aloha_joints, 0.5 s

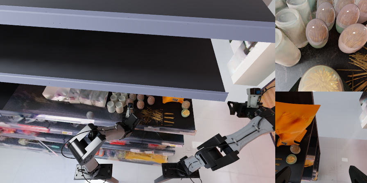R joints -64 91 95 -62 -49 -48, 273 -524 313, 83 1 -56, -1 -100 -3, 92. L joints -46 96 42 7 -34 -31, 334 42 65, 79 -1 -62, -2 -100 -2, 51. Camera -99 8 981, 56 -2 -83, -1 -100 1
[-0.802, 1.683, 0.727, 0.117, -0.596, -0.541, 0.55, -1.117, 1.588, 1.663, -1.074, -0.849, -0.833, 1.00]

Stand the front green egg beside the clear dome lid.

[-0.633, 1.513, 0.553, 0.184, -0.490, -0.413, 0.50, -1.117, 1.588, 1.663, -1.074, -0.849, -0.833, 1.00]
